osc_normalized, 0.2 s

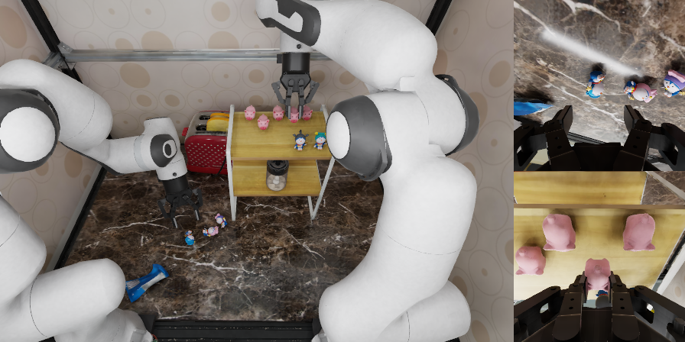R 513 -165 383, -50 -2 -87, 4 -100 0, 22. L 327 167 89, -51 -19 -84, 47 -88 -9, 60. Camera -137 -69 892, 64 1 -77, 2 -100 0

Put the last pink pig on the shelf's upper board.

[0.006, -0.005, 0.010, 0.011, -0.002, -0.007, 1.00, -0.045, -0.009, -0.075, 0.041, -0.007, -0.038, -0.40]
